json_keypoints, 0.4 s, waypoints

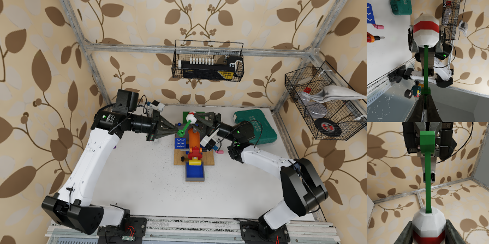R 321 12 358, 17 94 30, 5 -31 95, 39. L 246 88 386, 8 -94 -32, 3 -32 95, 5. Camera -128 51 879, 64 1 -77, 3 -100 1
{"right": {"points": [299.9, -100.3, 321.8, 319.4, 21.5, 329.9, 322.2, 2.8, 386.3]}, "left": {"points": [236.7, 200.7, 424.5, 246.5, 83.5, 397.7, 245.8, 91.6, 373.9]}}

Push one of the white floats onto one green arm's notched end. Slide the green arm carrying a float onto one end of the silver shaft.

{"right": {"points": [290.0, -97.4, 323.4, 310.4, 18.2, 350.2, 311.3, 11.9, 369.2]}, "left": {"points": [236.6, 200.6, 424.3, 246.1, 84.2, 395.1, 245.5, 90.6, 376.1]}}
